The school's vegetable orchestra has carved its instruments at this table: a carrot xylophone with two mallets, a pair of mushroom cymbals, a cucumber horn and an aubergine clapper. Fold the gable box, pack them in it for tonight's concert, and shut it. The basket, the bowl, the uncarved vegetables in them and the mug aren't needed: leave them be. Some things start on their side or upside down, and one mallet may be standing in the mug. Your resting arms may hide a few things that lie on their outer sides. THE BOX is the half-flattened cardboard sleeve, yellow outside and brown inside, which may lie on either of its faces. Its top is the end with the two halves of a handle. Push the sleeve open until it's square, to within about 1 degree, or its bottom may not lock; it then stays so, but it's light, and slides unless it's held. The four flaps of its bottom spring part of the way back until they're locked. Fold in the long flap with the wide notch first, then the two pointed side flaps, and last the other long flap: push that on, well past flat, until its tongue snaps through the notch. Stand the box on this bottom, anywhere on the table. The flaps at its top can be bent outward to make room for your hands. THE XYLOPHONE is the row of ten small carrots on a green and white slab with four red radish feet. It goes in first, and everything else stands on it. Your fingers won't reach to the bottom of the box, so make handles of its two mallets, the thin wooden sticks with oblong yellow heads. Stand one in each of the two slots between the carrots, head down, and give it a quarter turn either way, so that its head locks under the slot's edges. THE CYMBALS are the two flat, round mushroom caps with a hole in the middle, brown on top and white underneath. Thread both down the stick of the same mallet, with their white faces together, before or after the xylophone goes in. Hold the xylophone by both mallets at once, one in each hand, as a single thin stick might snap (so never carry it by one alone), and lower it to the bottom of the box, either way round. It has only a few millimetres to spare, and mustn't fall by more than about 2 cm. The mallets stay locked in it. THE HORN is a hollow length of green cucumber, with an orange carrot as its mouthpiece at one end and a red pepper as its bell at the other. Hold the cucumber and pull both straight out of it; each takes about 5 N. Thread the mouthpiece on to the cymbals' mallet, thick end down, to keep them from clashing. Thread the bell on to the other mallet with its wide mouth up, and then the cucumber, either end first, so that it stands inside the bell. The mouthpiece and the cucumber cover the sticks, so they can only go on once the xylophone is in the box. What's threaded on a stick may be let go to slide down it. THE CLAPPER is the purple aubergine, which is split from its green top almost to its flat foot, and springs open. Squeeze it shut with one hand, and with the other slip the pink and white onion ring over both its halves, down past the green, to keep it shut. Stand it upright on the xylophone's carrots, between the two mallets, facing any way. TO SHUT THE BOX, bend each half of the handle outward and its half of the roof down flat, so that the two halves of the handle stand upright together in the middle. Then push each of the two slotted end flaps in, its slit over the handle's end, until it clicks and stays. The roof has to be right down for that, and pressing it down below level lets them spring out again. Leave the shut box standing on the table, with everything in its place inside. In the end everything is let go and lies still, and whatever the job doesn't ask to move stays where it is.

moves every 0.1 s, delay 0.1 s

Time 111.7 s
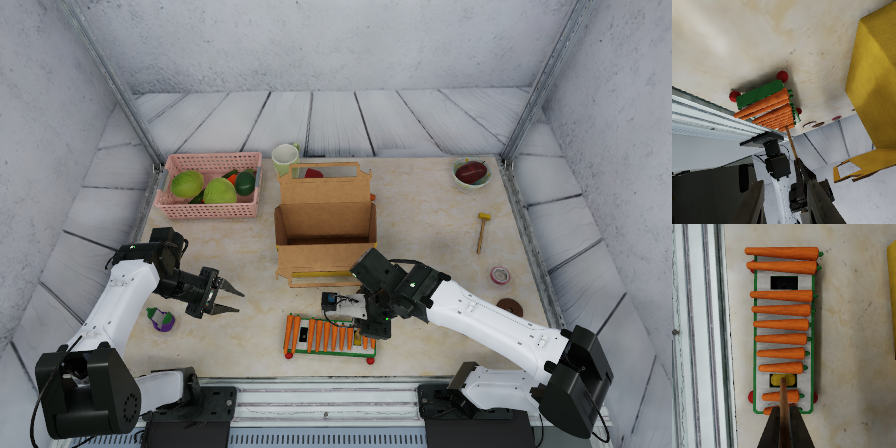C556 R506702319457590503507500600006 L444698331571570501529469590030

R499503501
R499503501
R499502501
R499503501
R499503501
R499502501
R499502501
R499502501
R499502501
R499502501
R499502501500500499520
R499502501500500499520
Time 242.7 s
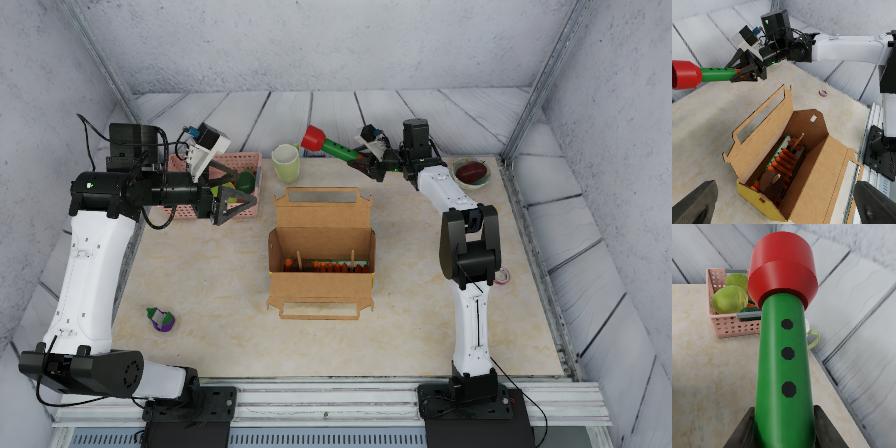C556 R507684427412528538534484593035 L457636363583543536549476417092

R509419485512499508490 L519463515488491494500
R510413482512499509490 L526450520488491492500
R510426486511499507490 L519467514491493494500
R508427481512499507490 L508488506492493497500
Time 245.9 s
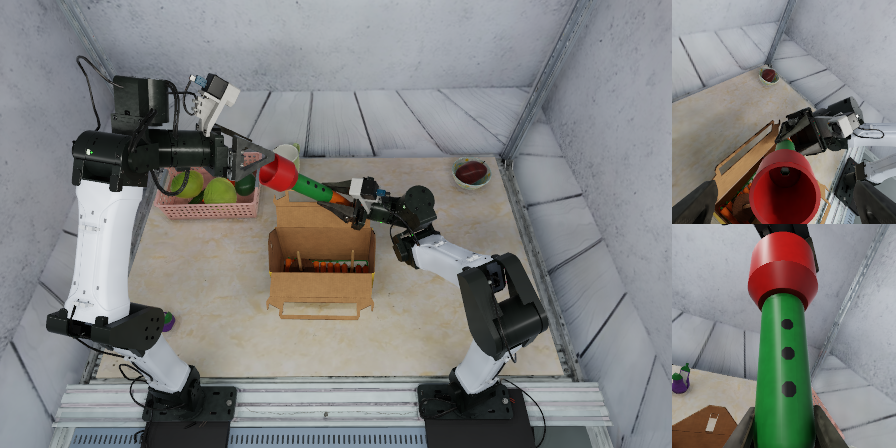C556 R489653370403479516522464591035 L465620369582541540555460427092

R502491510500508504490
R502491510500508504490
R502491510500508504490
R502492509500507503490
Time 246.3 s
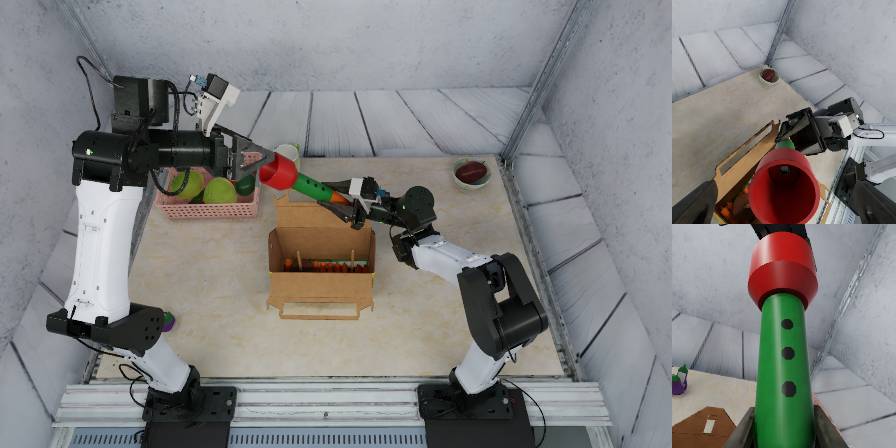C556 R489653371404479517524465590035 L466620369582541540555461427092

R502493507500506503490
R502494505500504502490
R502495502
R501496500
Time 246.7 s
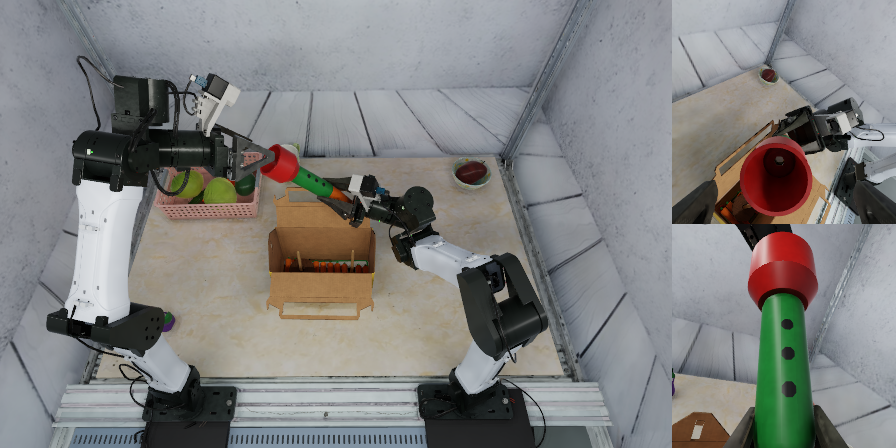C556 R490652373405477522529466589035 L466620369582541539555460427092

R501497499
R500497498
R500497498
R500497498
R500497498
R500497498
R500497498
R500497498
R500498498
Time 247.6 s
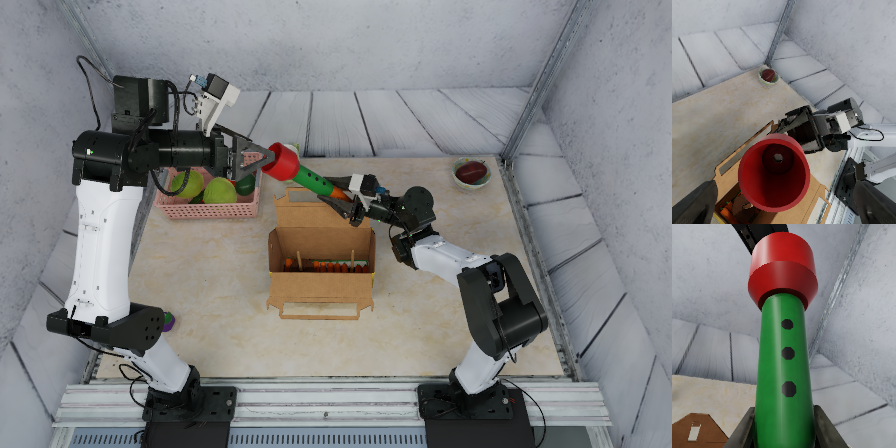C556 R490651373406476523530466589035 L466620369582541539555460426092

R500498498
hold
hold
hold
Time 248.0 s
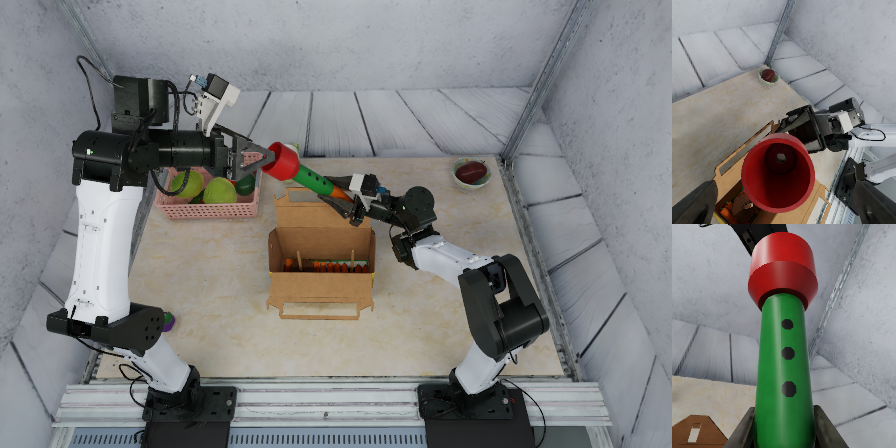C556 R490651373406476523530466589035 L466620369582541539555460426092

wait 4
L505509502499501499500
L509518505499502498500
L513521505499502498500
L513513503502500497500
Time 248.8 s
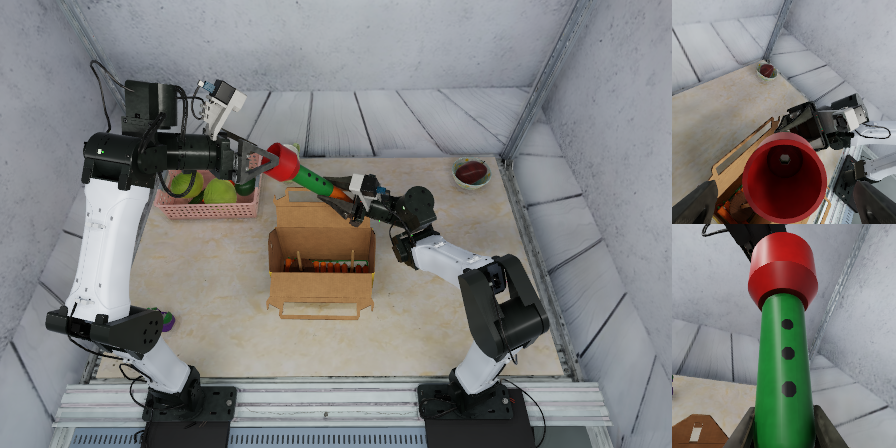C556 R490651373405476522530466589035 L467624370583542537554459427092

L513502501505499497500
L511499499506498497500
L506495500506497498500
L501494502505497499500
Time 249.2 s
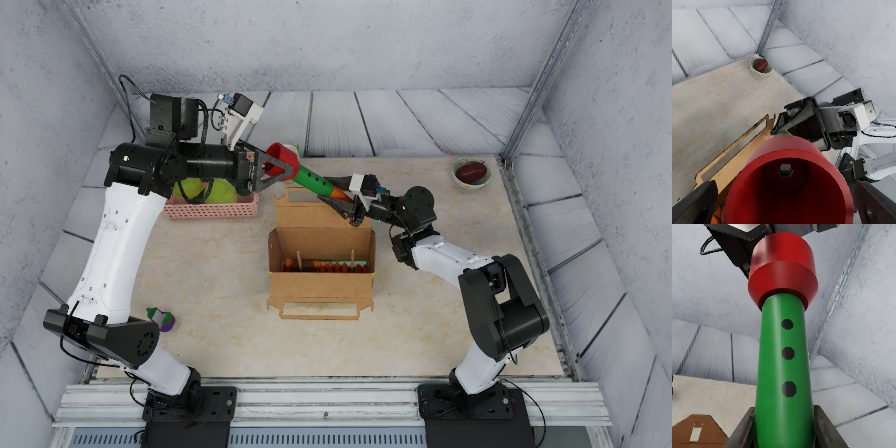C556 R490651373405476522530466589035 L473631371584542533551456426092

L497493503504496499460
L496494501503496500460
L496496501502497500460
L496496500502497500460
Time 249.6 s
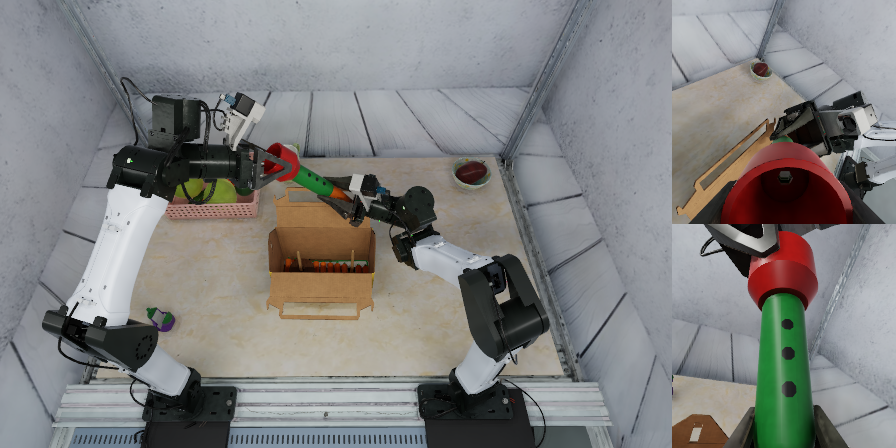C556 R490651373405476522530466589035 L473631371585541535551457425062

L496496500502497500460
L496496500502497500460
L493491500
R501501502 L490487500
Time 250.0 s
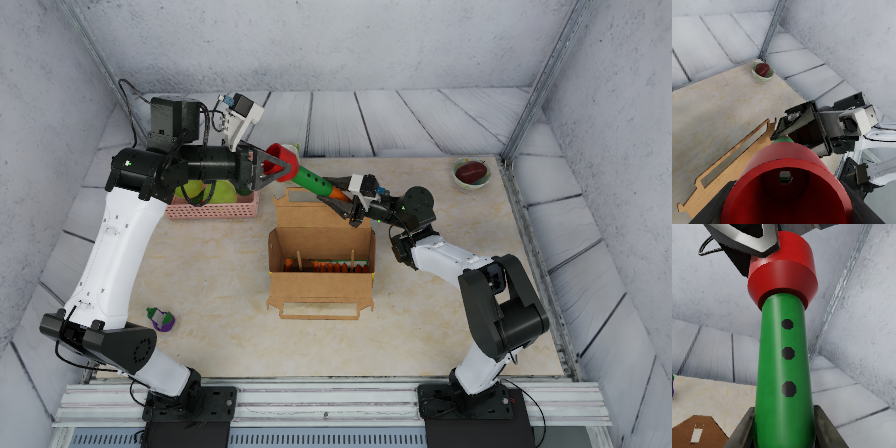C556 R489651372405476522529466589035 L473630371584541536552458426062

R501501502 L488483499
R501503502 L484481499
R502508504 L482481502
R502512505496501498490 L480482504
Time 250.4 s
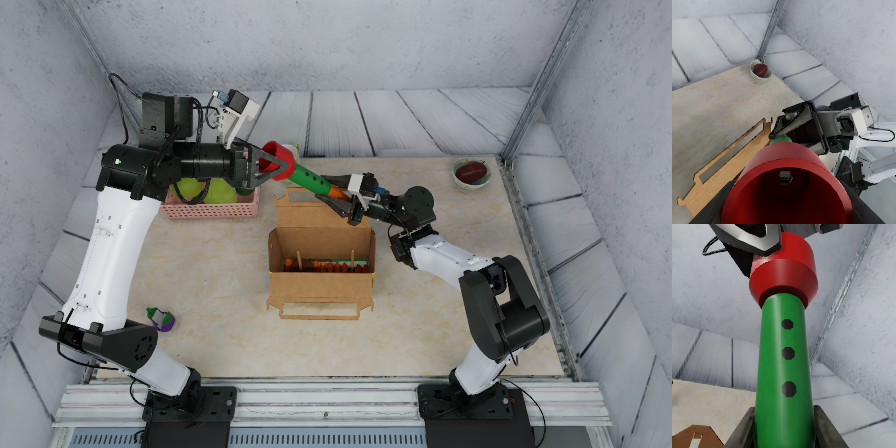C556 R489648371406474520529463588035 L472627369584541536552457426062

R501511503497500499490 L483486502
R499510502 L490495498496504501490
R499508501 L495504498494505500490
R499506501 L499509498493505500490
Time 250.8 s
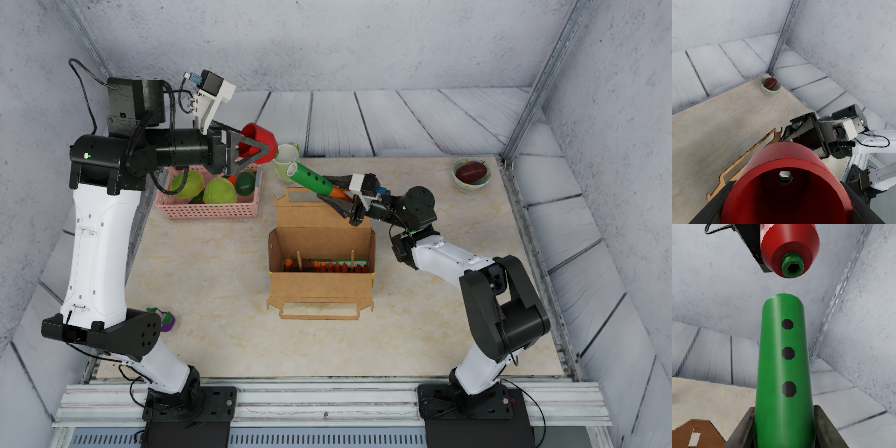C556 R490649372406475522530465589035 L465618371582538543556463426062

R499505501 L502512496493505500490
R499503501 L503509498495504499490
L503507499496504499490
L503506500496504499490
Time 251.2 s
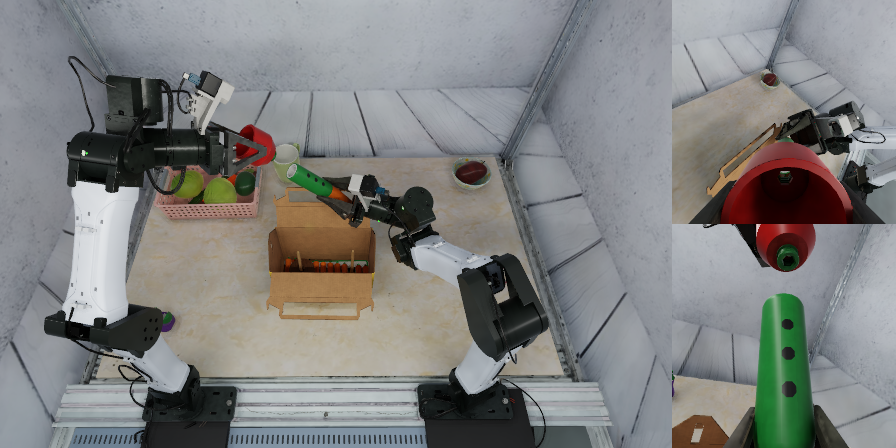C556 R489651372405476522529466589035 L464619370582539541555461426062

R500497499 L502506500497504499490
R500498499 L501504501498502499490
hold
hold
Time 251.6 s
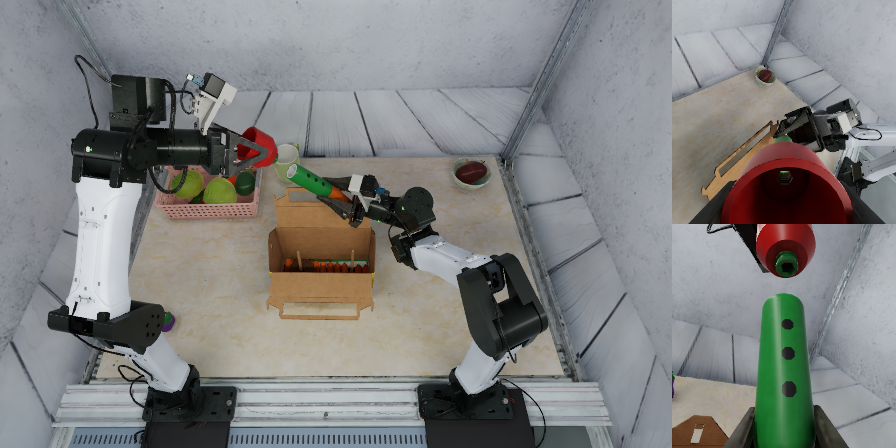C556 R489651372405476522529466589035 L465620370584540537553459426062

hold
hold
hold
hold
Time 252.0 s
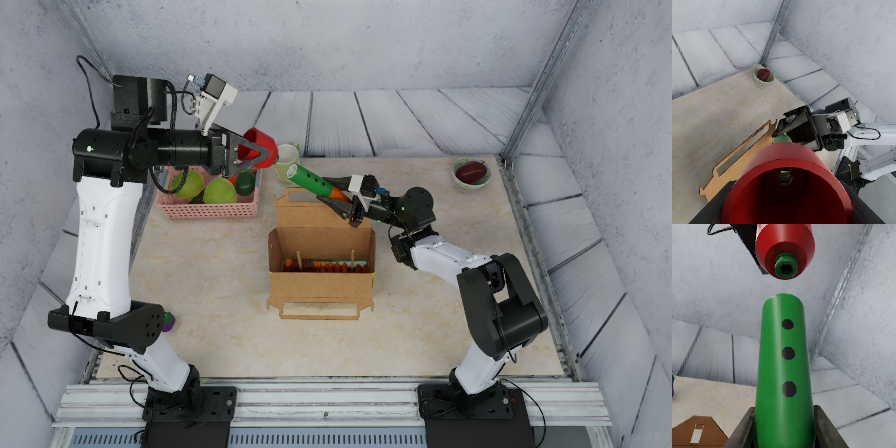C556 R489651372405476522529466589035 L465621370584540537552458426062

L500498499
L500497499
L499496499
L499495499
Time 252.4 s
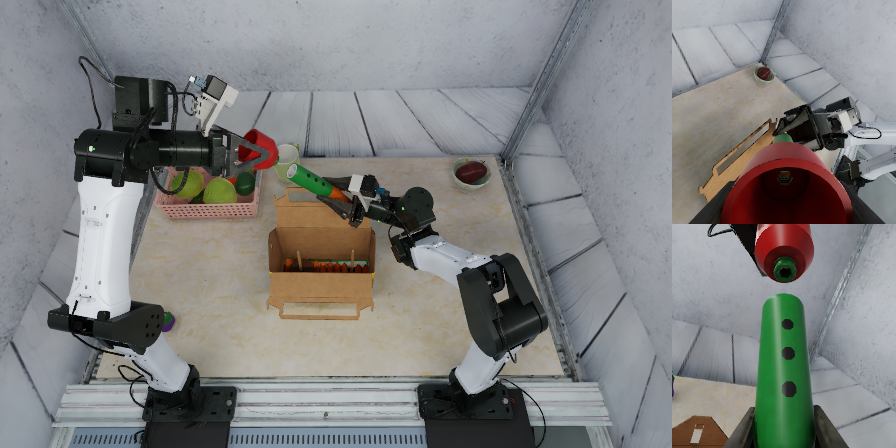C556 R489651372405476522529466589035 L465621370584540536552457426062

L500496499
L499496499
L500497499
hold
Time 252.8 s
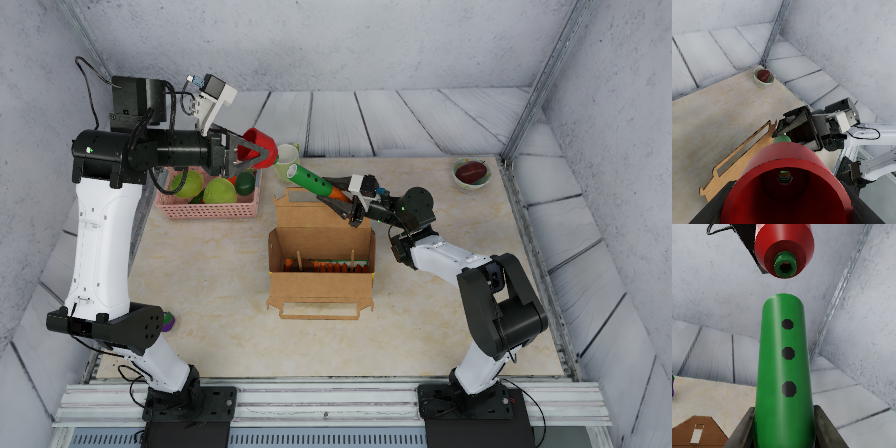C556 R489651372405476522529466589035 L465620370584539537552458426062

hold
hold
R512498493498503500490 L507514498497500505490
R524497486495506500490 L514527494495501509490
R535495480493509501490 L518539491493501512490
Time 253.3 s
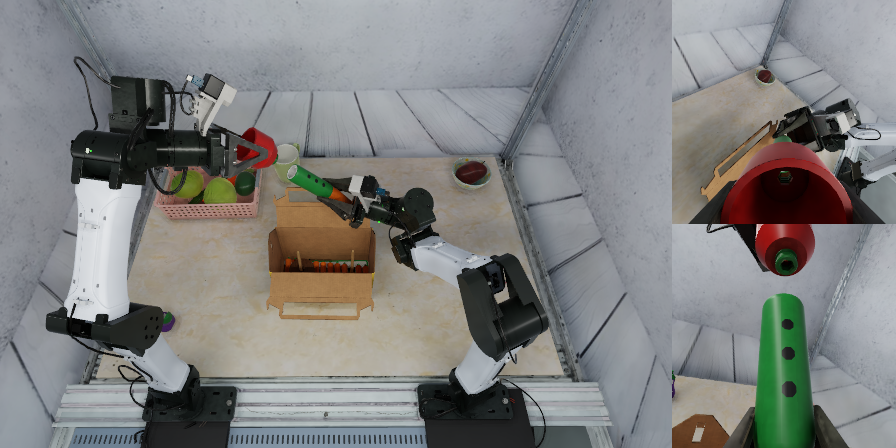C556 R490651372405476522529466589035 L465620370584539537553459426062

R540487479494511502490 L520546488493501514490
R539488481493512503490 L518545490495501516490
R537494483491511502490 L517542491497501516490
R537499485489511502490 L517541493499501517490
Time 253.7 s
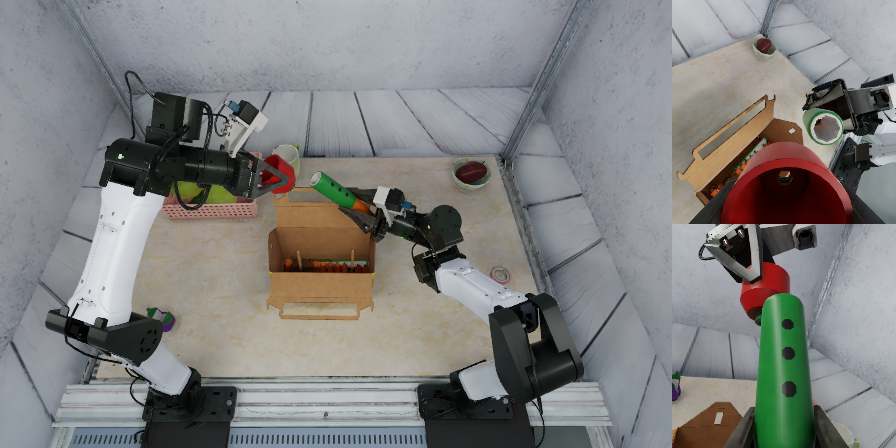C556 R502649363408477532538471588035 L473634365579554530555459427062

R538501485488511501490 L516545492498501518490
R537501485487511502490 L515543492499501518490
R538502484487511502490 L515543492500502518490
R538504484486511502490 L515543493501503519490
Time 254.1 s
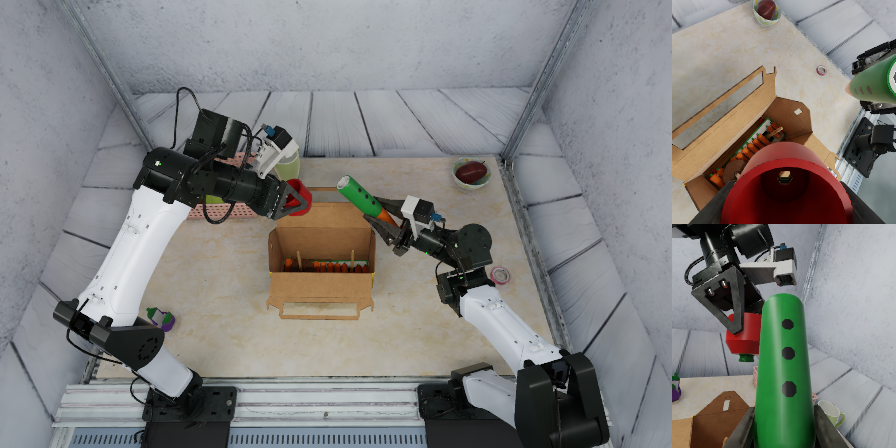C556 R514646356413477543548478585035 L480646361570567525558466426062

R536507485486511501490 L514542493501503519490
R535508484485510501490 L514543494502503519490
R535510483484509501490 L515548496501503520490
R533512484484507501490 L514549497501503520490
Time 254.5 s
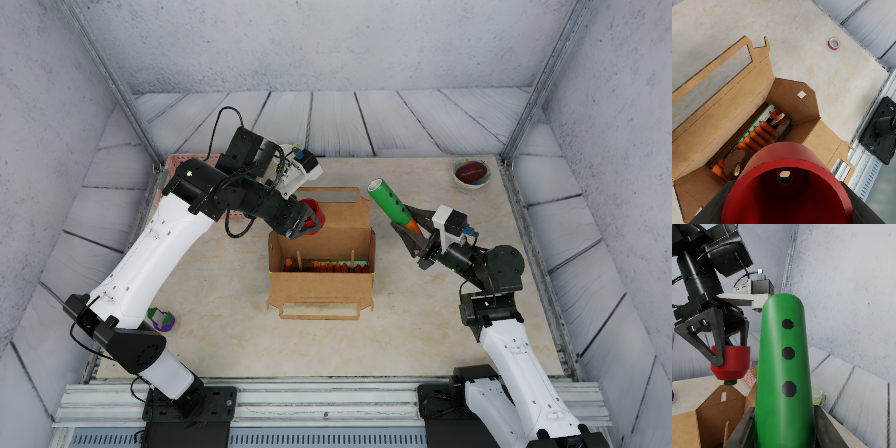C556 R527643349420479556560484579035 L485656356561576523559476423062

R532513483483506502490 L515549498501504520490
R529513483483505502490 L513547498502504519490
R525512483485504502490 L511543499502503518490
R518510485487501502490 L507537499502502516490
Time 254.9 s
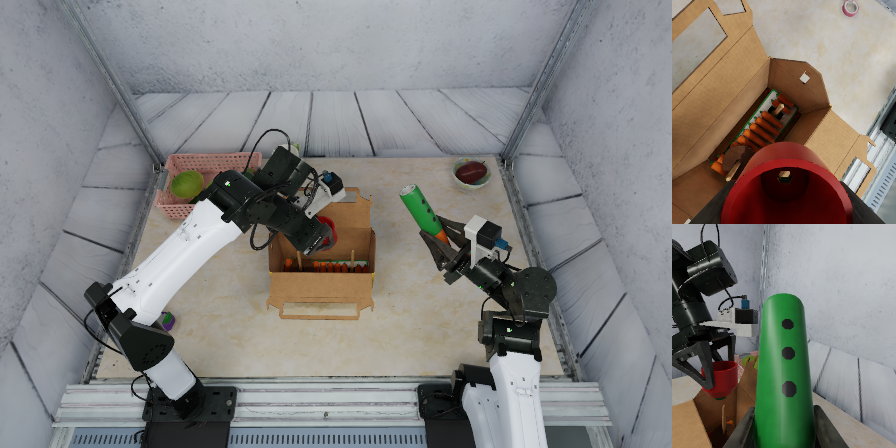C556 R540643343428483568570491571035 L491667353549584521558487419062

R507507489490498502490 L507531503502502513490
R499504492493496502490 L507527506501501511490
R496502494496496501490 L508525507500501509490
R497499495498497501490 L508523506500501508490
